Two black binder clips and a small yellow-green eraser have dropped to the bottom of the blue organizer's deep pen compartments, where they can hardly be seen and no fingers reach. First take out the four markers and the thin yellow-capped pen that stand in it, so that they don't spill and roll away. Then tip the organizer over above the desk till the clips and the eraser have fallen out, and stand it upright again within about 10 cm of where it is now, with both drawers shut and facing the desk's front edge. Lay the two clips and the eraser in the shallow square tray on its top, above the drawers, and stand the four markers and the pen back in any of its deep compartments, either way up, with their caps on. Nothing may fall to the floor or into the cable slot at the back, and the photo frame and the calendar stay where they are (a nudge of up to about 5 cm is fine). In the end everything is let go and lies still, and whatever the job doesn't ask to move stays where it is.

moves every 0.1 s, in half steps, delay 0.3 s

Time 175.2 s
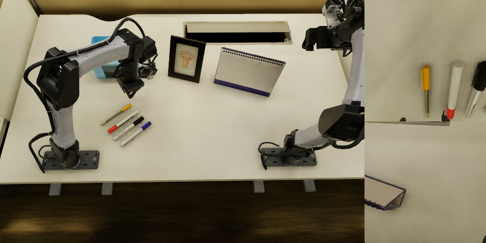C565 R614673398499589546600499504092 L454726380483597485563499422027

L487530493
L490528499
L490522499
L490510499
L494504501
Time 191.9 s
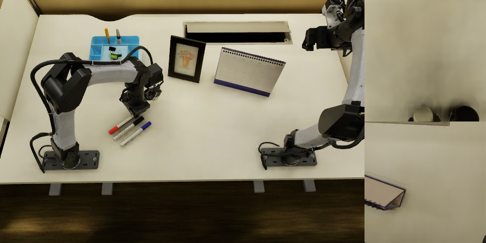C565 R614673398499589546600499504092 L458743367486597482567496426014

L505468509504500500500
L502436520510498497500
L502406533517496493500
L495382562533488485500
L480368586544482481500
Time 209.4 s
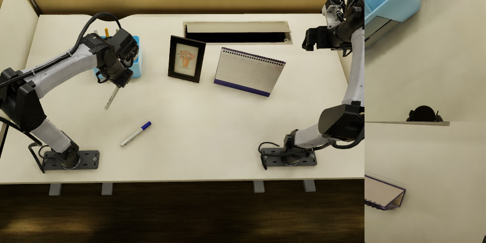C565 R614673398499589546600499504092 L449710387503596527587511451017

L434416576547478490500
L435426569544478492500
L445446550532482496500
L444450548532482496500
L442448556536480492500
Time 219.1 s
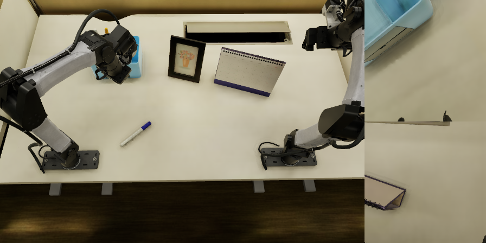C565 R614673398499589546600499504092 L448711389500597526584515447030

L570508432469510505500
L570508432471510505500
L570508432471510505500
L564508433472508506500
L558508439473508505500
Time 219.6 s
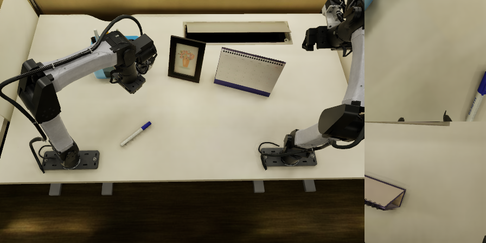C565 R614673398499589546600499504092 L460712377493599509576511436030

L550506446477506503500
L534502461483502502500
L528508467486500503500
L524512469488500502500
L523516467486500503500
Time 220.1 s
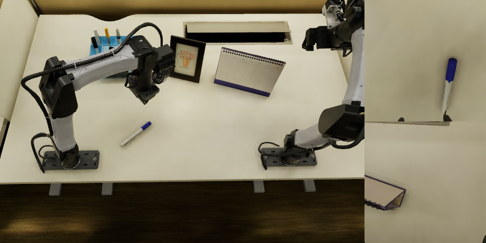C565 R614673398499589546600499504092 L470714368488599495570505429030

L519514467488500502500
L518512470488500504500
L518510470490502503500
L517514473488502504500
L517512473488500504500
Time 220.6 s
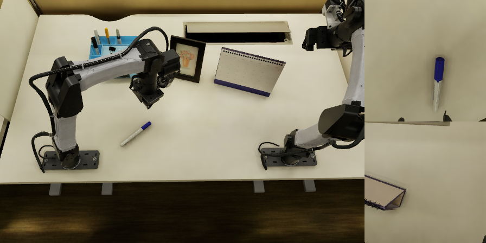C565 R614673398499589546600499504092 L472716365487599491569502427030

L514508476490500503500
L512504480492500502500
L510500481494498501500
L509500484494498501500
L509500484494498501500
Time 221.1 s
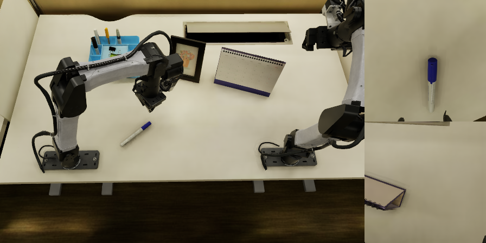C565 R614673398499589546600499504092 L474719363485598488568501426030

L509500484494498501500
L508500485
L508500485
L506500485
L505500488
L505500488
L505500488
L505500488
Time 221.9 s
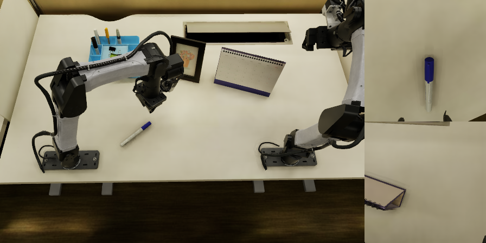C565 R614673398499589546600499504092 L475718362486598487568500427030

L505500488
L505502493
L503502496
hold
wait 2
L494528494
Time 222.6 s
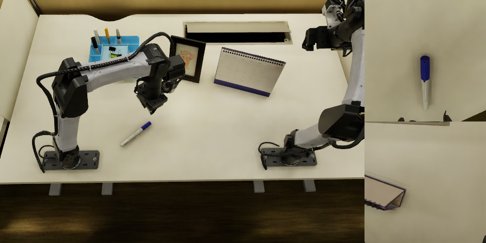C565 R614673398499589546600499504092 L475719361485598485568499427030

L489558488502500499500
L482562484
L472562479
L478564485
L475554484
L476544486
L482542487
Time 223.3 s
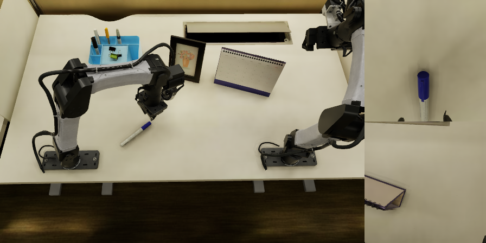C565 R614673398499589546600499504092 L474730359485598485568499427030

L483532489
L483522489
L486516491
L486514491
L486516491499500503500
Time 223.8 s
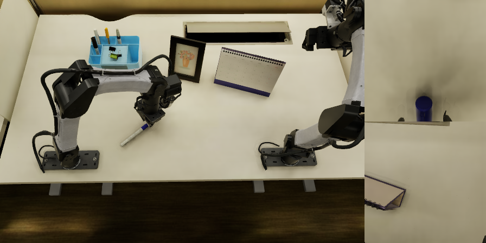C565 R614673398499589546600499504092 L472740357485598485568500427030

L486516491
L486514491
L486514491
L486512491499500503495
L487512493499500503495
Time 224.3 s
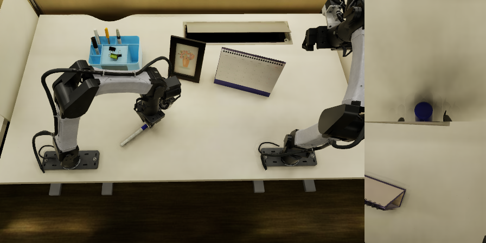C565 R614673398499589546600499504092 L472741357485598485568500427030

L487512493499500503494
L487510493499500503494
L487512493499500503494
L487512493499500503494
L487512493499500503494
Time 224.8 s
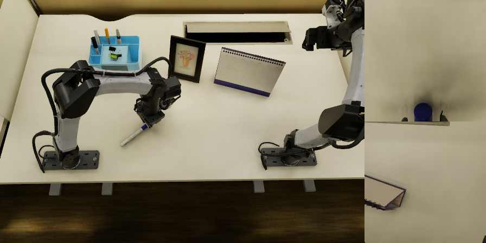C565 R614673398499589546600499504092 L472741357485598485568500427023

L487512493499500503494
L487512493499500503494
L487510493499500503495
L487510493499500503495
L491490496500500500507
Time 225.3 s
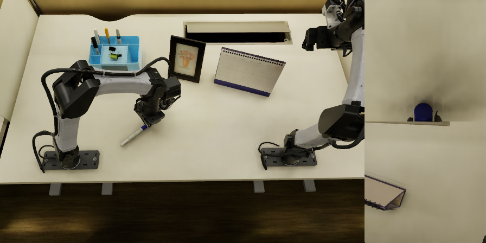C565 R614673398499589546600499504092 L472742357485598485569500427015

L497470499502500499500
L493440508507498496500
L493412520512496493500
L481392549527488483500
L465388574540482478500
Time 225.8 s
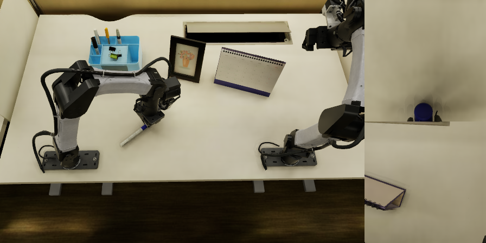C565 R614673398499589546600499504092 L471741356484597485569500427015

L443392588549476481500
L429406586549474485500
L424418582548474488500
L425420584548474488500
L426416586551474488500
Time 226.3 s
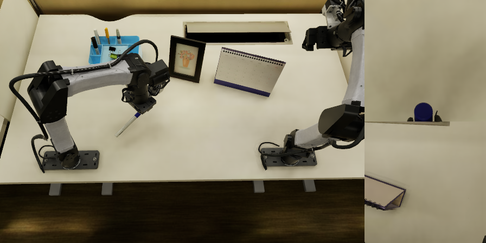C565 R614673398499589546600499504092 L466724364494600499575504434015

L425414584551476488500
L424414582549476489500
L423416580549476489500
L424418578547476490500
L422422574546476493500
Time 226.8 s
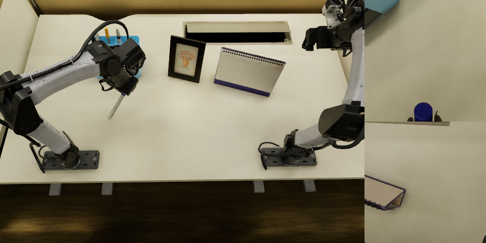C565 R614673398499589546600499504092 L454709379504596528586511451015

L421428572546476493500
L420434571545476491500
L420442566542476493500
L424448562540476494500
L440464541529484498500
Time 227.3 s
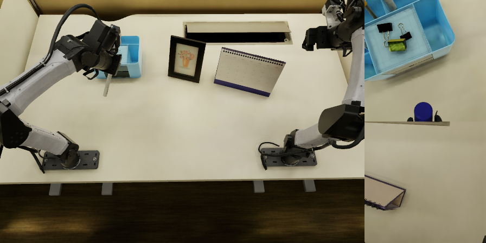C565 R614673398499589546600499504092 L443695395508582556595511471015

L440470540529482498500
L437468548534482495500
L444472535528484496500
L445478528524484498500
L452478528524486498500
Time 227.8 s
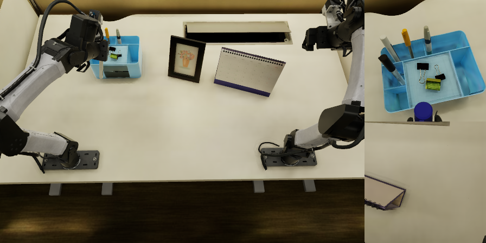C565 R614673398499589546600499504092 L433688408506566575599507486015

L450478529523484497500
L457482521520486498500
L461484516515488499500
L465488515513490500500
L466488514513490500500
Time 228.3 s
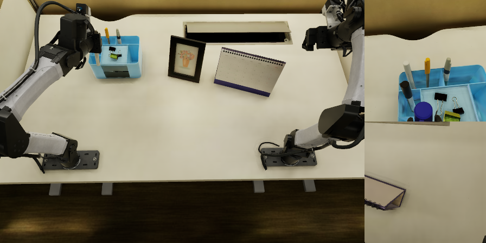C565 R614673398499589546600499504092 L426686416502552585600502496015

L469492510512492501500
L471494509510492501500
L472494511509492500500
L473494510509492500500
L476496506505492502500
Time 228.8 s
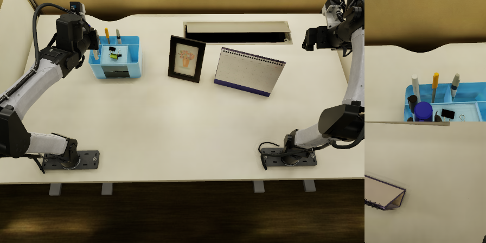C565 R614673398499589546600499504092 L423685420500545589600499501015

L481502503502494504500
L483500502
L482500501
L482498501
L482498501
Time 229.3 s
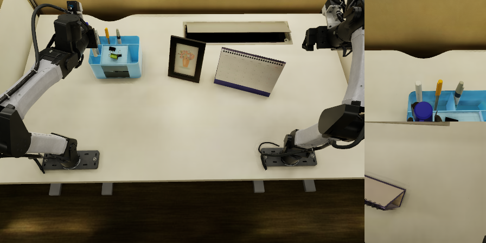C565 R614673398499589546600499504092 L421684422499541591600498502015

L482498501
L482498501
L482498501
L484498500
L488498499
L493498499
L496496500
L496496500
L496496500
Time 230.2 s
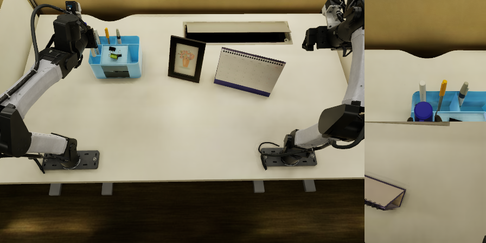C565 R614673398499589546600499504092 L420684422497541591600498504015

L496496500
L495496498
L497496499
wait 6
L501522497
L500546496501502497500
L500576491
L501586490
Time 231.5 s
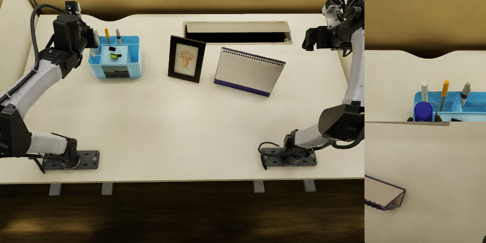C565 R614673398499589546600499504092 L419684422496540591600499505015

L505572493
L505578493494502501500
L506588494494502501500
L506578494493502499500
L507572492491502500500
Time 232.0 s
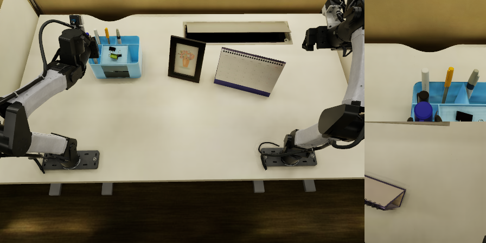C565 R614673398499589546600499504092 L419697421496539592600498505015

L508558493
L508550493
L506546494
L507528496
L508518498
